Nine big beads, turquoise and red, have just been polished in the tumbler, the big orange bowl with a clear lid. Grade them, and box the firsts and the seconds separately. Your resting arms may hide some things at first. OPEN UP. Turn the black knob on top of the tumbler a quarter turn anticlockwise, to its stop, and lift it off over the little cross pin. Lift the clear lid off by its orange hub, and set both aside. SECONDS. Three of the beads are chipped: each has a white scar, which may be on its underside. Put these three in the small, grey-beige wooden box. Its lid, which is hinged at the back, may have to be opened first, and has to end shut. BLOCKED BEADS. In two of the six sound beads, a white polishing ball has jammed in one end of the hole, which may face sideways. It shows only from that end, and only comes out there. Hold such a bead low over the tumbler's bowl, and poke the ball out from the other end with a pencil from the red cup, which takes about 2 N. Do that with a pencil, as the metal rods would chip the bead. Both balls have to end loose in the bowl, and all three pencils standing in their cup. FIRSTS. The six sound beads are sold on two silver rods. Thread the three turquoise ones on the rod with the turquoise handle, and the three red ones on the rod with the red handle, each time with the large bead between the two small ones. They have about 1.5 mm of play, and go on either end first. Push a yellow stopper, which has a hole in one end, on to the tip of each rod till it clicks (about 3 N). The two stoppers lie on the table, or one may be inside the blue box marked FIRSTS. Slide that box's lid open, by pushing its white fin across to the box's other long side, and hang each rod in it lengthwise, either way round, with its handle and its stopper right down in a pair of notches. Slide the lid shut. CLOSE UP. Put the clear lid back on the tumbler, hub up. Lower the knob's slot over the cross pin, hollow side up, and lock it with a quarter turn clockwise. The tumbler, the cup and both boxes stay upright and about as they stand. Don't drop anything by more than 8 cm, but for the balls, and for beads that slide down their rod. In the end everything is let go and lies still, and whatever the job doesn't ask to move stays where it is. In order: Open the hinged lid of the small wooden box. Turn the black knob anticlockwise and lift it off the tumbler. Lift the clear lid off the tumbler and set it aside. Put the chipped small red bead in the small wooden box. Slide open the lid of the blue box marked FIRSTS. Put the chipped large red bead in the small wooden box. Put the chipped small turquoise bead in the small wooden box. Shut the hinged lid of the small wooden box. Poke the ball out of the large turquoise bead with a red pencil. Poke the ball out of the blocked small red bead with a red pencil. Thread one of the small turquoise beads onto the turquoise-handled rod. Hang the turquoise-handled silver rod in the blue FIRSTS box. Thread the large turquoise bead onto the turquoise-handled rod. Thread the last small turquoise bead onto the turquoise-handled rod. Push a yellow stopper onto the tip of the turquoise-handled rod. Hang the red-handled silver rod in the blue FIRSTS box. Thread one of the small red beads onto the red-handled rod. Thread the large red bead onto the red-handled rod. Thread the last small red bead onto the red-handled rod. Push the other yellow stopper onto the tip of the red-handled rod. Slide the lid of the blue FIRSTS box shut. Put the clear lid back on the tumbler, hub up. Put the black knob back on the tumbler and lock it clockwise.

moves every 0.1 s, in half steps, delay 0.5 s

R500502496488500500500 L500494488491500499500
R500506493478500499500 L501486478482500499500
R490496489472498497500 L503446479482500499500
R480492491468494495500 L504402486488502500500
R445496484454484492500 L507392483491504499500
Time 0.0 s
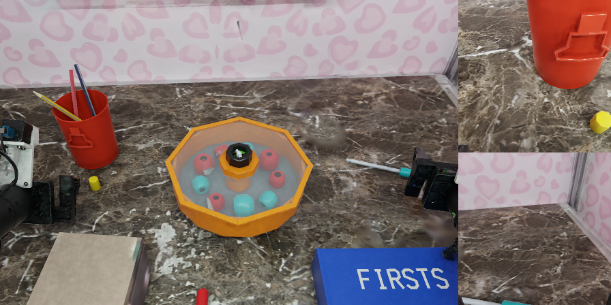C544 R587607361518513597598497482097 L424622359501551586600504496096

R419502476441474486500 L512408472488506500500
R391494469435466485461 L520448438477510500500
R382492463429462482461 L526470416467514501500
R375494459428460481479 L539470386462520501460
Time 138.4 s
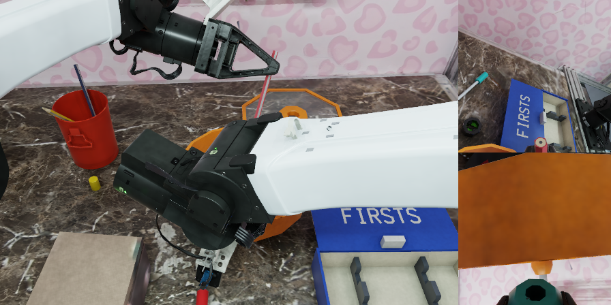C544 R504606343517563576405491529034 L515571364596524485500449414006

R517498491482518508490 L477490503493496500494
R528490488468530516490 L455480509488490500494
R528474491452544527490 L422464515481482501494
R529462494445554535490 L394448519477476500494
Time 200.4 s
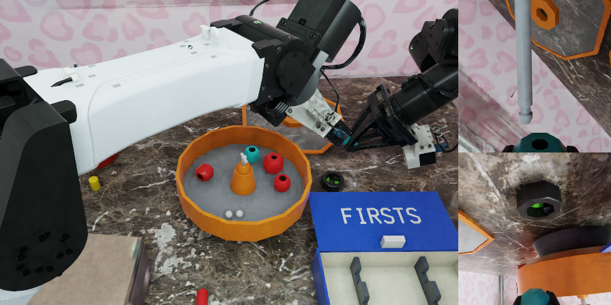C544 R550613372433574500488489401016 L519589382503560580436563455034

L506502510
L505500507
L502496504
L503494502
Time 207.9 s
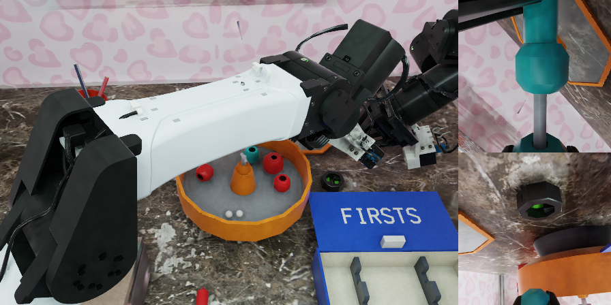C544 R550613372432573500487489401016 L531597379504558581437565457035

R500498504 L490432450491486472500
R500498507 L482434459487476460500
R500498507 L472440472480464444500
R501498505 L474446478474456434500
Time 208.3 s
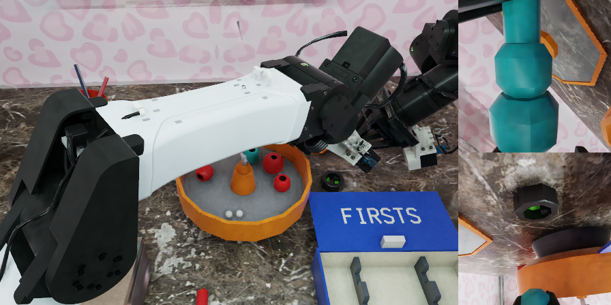C544 R551613372432574500487488402016 L530600377501560580436562454046

R500498504 L469452482472450428487
R501498503 L467458485471446427487
L471476483469444431493
L474482480468444432500
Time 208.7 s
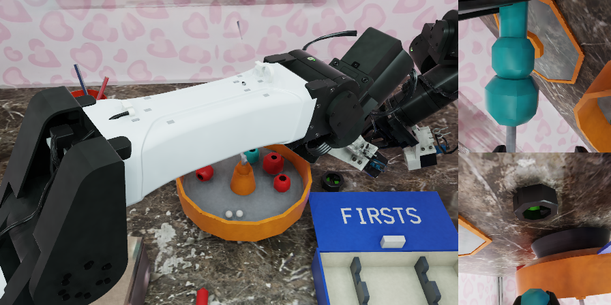C544 R550613372433574500488488401016 L528597371499564577446565446046

L481494482467442434500
L480512483465440438500
L481530484463438441500
L483542485462438443500
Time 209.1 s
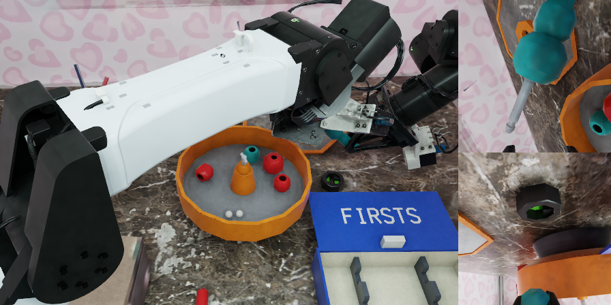C544 R550613372433574500488489401016 L523593371501572570483569430033

L485548486461438444500
L486548487462436446500
L486552487462434446500
L488558488462434450500
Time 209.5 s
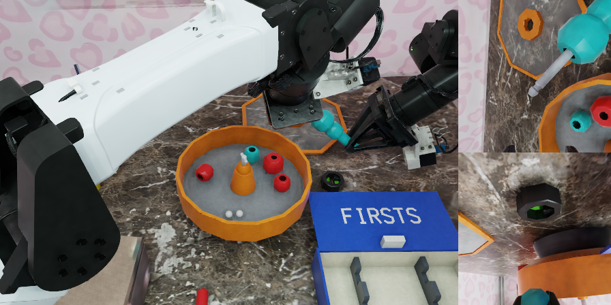C544 R550613372433574500487489401016 L519590371504578562527559424033

L486566487460434453500
L487560490465434454500
L484564488467446465500
L482560487471458474500
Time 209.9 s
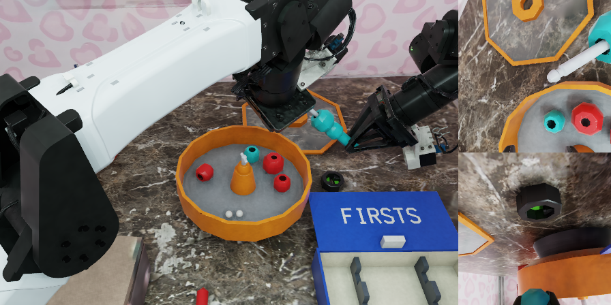C544 R550613372433574500487489401016 L515595371506585552564537432033

L495524493483476481500
L506502494491488483500
L511494493495496488500
L511494493496500491500
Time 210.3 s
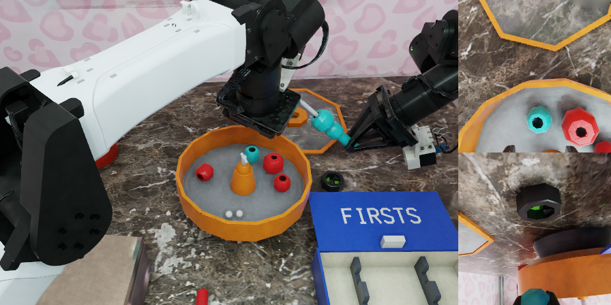C544 R550613372433574500487489401016 L510607371507592538590510458033

L510496492497502494500
L510496492497504494500
L507494492498504496500
L504494493
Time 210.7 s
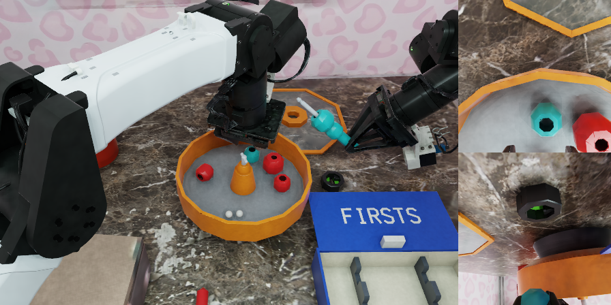C544 R550613372433574500487489401016 L508611371508594534595503468033

L502492497
L499492497
L498492499
L498492499
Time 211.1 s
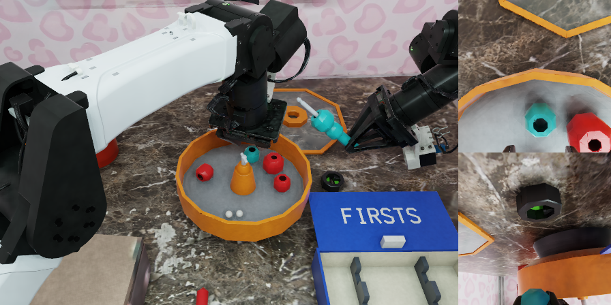C544 R550613372433574500487489401016 L509611370510594533595501469033

L498492499
L498492499
L498494499
L499492502
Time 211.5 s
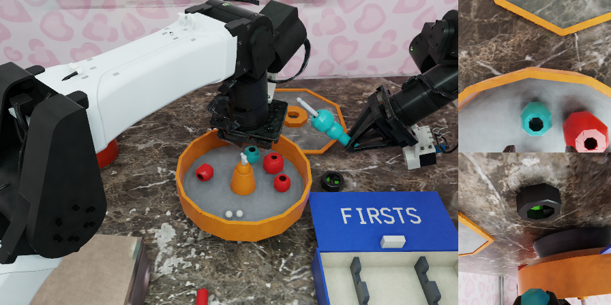C544 R550613372433574500487489401016 L509611370511594532595500468033

L499492502
L499492502
L502492501
L501492503
L501492503
L501492503
L502494501
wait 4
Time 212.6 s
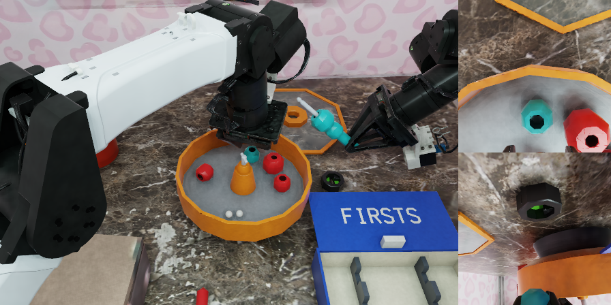C544 R550613372433574500487489401016 L509611369511594532595500468033

hold
L500516507
L502530513
L502530513
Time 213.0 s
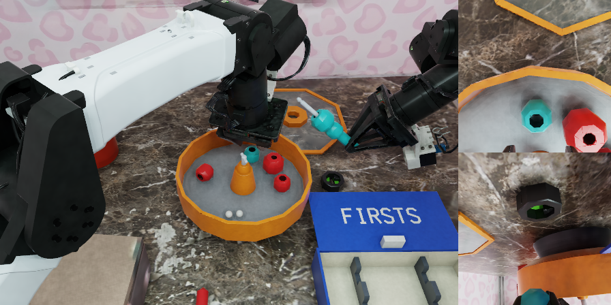C544 R550613372433574500487489401016 L509610370511594532595500468033

L502542513
L498554511
L497560510
L497556510
L498552511
L499556509
L499564509495500504500
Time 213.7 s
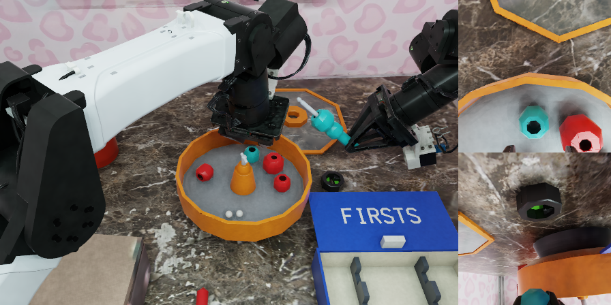C544 R550613372433574500487489401016 L510610371513593534595499468033

L498568508493500505500
L497566505493500505500
L497564505493500505500
L496566502491500507500
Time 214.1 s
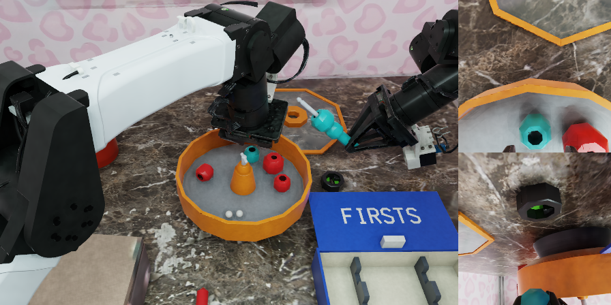C544 R550613372433574500487489401016 L510612372513593535595499468033

L496564500491500507500
L497564498491500507500
L495564497489500507500
L495556497491500507500
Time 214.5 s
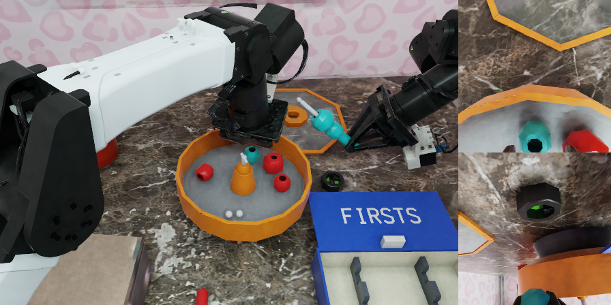C544 R550613372433574500487489401016 L510612373514592536595498468033

L497538498494500503500
L498512499
L500500500
hold
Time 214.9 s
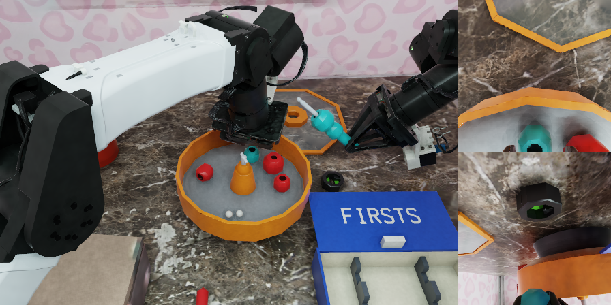C544 R550613372433574500487489401016 L510615373514592536595498468033

hold
hold
L499502497499500502482
L496504495496500502482
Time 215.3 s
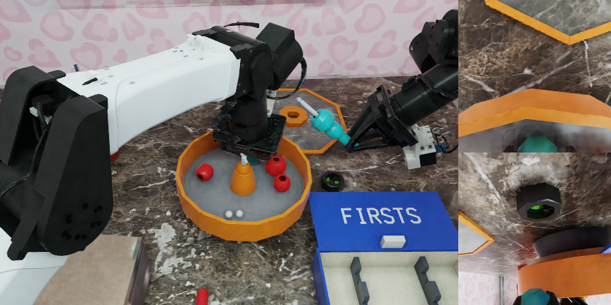C544 R550613372433574500487489401016 L510620373511594533595500468033

L492480482495500504489
L489458468494500503490
L492436463493502500490
L495412460496502495490
L507398472496502479490
L522390485496502463490
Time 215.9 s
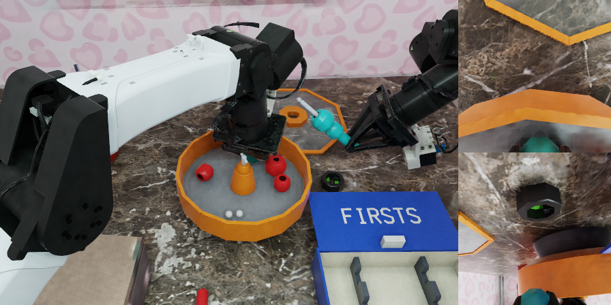C544 R550613372433574500487489401016 L510620373512594533595499468026

L542374504495502437490
L550364518492502419490
L551356528492500407490
L555348532491502400490
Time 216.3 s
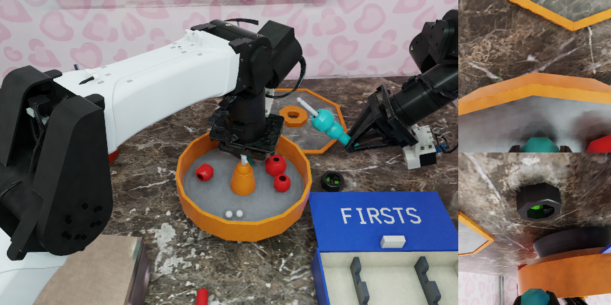C544 R550613372433574500487489401016 L508618370510595529595500468026

L559344530494504399490
L559346523494506399490
L545372515495506418490
L529394510496504435490
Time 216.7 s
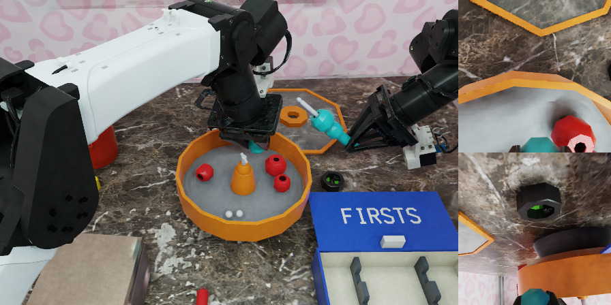C544 R550613372433574500487489401016 L512610371531592522592477469026

L522408501500504456490
L520418493504506470490
L519418488508506479490
L514424488510506483490
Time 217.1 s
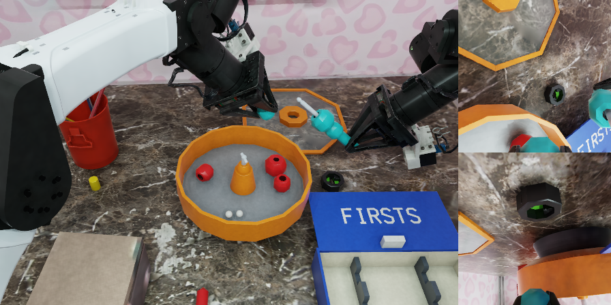C544 R550613372433574500487489401016 L516599379565573519576439476026

L513428489509504484490
L512428488511504485490
L509436489509504489490
L504454493507502492490
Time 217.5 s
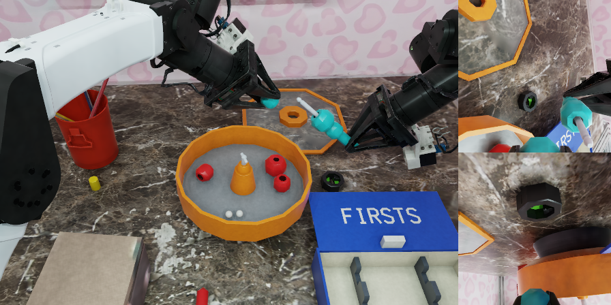C544 R550613372433574500487489401016 L517596381576562517565426481026

L502482497
hold
L502510501
L502510501
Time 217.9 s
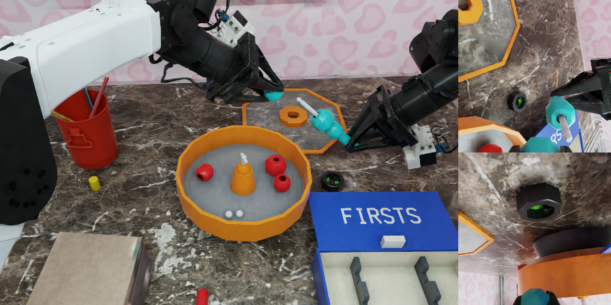C544 R550613372433574500487489401016 L518589381580558518560423478026

L501510503
L502510501
L502510501
L500510500
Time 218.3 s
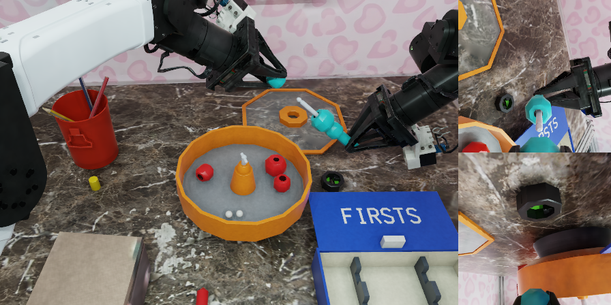C544 R550613372433574500487489401016 L518586380581555518558422476026

L499510502
L500508500
L500510500
L500508500
L499508502
L500508500
L499508502
L499508502
L500508500
L504506509
L506504517
L512504514
L517504503500500500490
L517506491
L518508490
L515510490
L511504493
L507488500505498496490
L507478500506498494490
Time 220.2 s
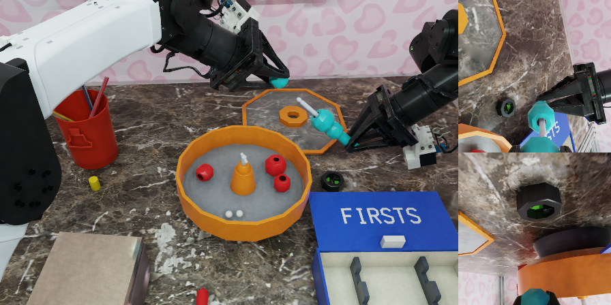C544 R550613372433574500487489401016 L520587382581556518559423476026

L508472498509498493490
L506474497507498495490
L509474493507498495490
L510462494509498493490
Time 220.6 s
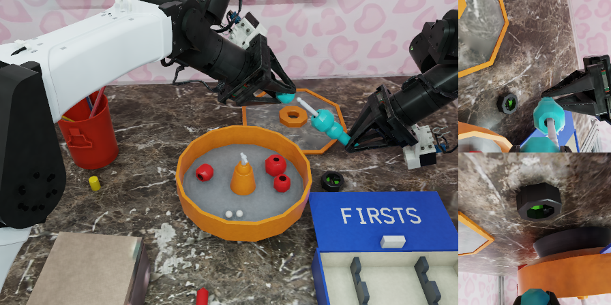C544 R550613372433574500487489401016 L523594379580558515560423479026

L507460495509500493490
L506454497510500494490
L503450499510498494490
L503450499511500493490
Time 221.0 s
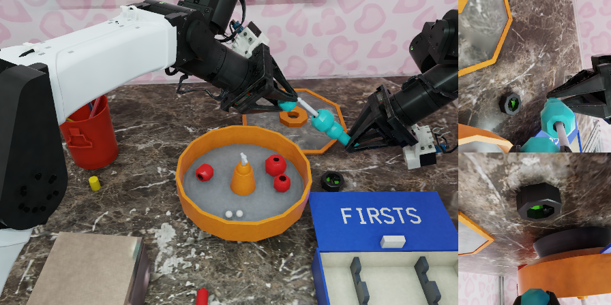C544 R550613372433574500487489401016 L524597379580558515560423479026

L501450498511500493490
L501450498510500492490
L501452498509500493490
L503458499509500493490
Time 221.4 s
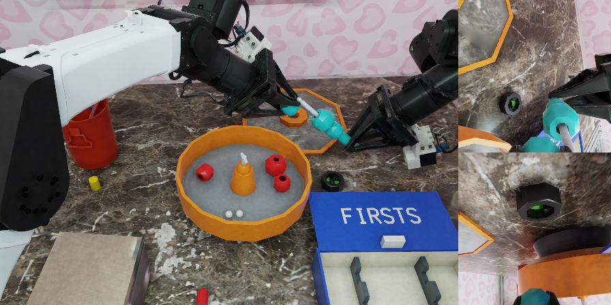C544 R550613372433574500487489401016 L525598378580559515560423480026

R503506502 L505466499506502494490
R504510500 L505474499506502494490
R502510501 L505482499503502495490
R500510500 L505492499
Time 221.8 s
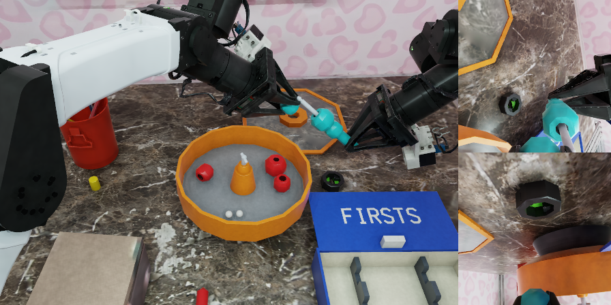C544 R550613372432573501487489401016 L525597378579558516561423479026

R500508500 L506496497
R500508500 L506496497
R500508500 L506496497
R497506501 L506496497
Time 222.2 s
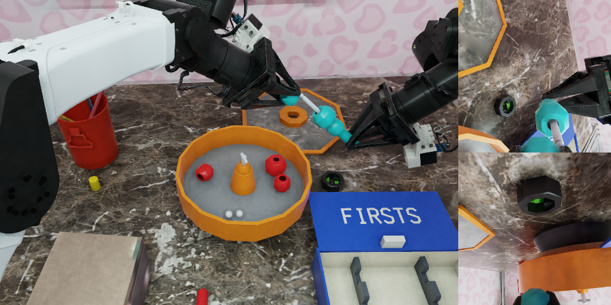C544 R550612372431573501487489401016 L524593379580557519560423478026

R497506501 L506496497
R497506501 L506496497
R497504501 L506498497
R497504501 L506498497
R497504501 L506498497
R497504501 L505498496
R497504501 L505498496
R498504499 L505498496
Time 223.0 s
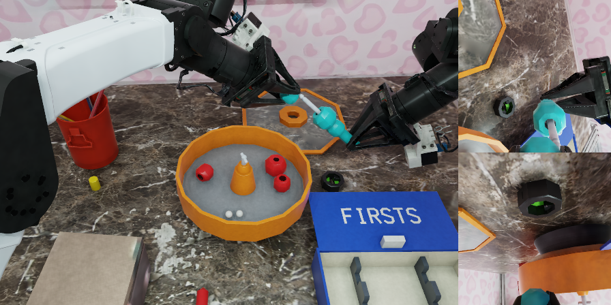C544 R551612372432573501487490401016 L524592379580557519560423478026

R497504498 L504500498
R498504499 L502502497
L502502497
L502502497
hold
L505502496
L507504492500504500490
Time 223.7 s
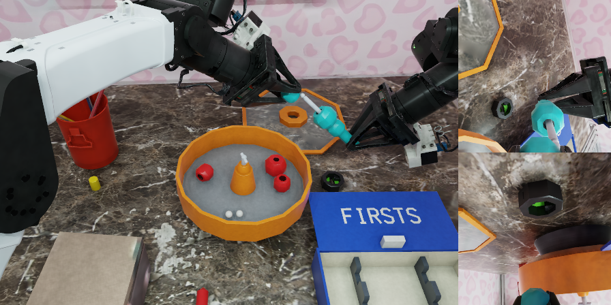C544 R551612372432574501487490401016 L525592379581556519559422477026

L509506493
L513508494
L516512493
L520514493
L525518494
L525524494
L526528492
L526534492
L525542489494500503490
